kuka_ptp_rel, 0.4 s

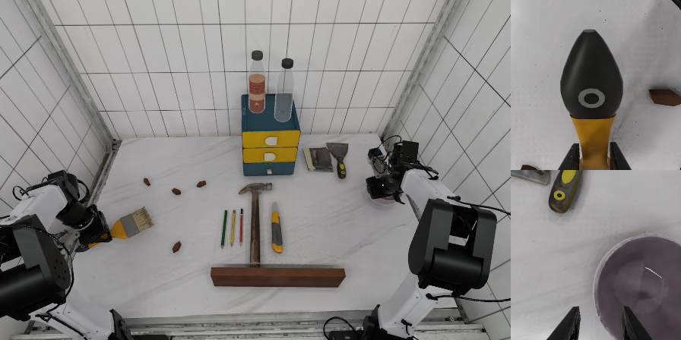R joints -16 101 72 -31 -5 -26, 422 -412 90, 49 -5 -87, 15 -98 14, 36. L joints 27 97 68 -58 8 -97, 285 420 65, 9 -10 -99, 84 55 2, 23. Camera -93 -14 805, 64 -1 -77, -2 -100 0

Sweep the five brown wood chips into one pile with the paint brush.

R: GRIP(36.4)
L: PTP_REL {A1 -26.64, A2 -0.48, A3 7.28, A4 -11.96, A5 -19.81, A6 -3.89}
L: GRIP(0.0)
